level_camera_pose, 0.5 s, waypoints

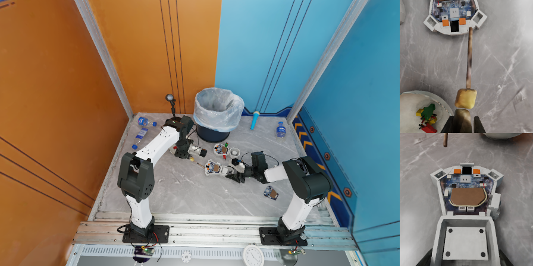R 170 847 420, -85 48 23, 26 -1 97, 54. L -49 737 454, 21 98 5, -32 12 -94, 19. Camera 865, 1 77 64, 100 -1 0
R543712355415548523526499597054 L488684363521598505468512406019

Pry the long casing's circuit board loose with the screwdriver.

R543714352416550519525505597013 L490683368505599513467514407000
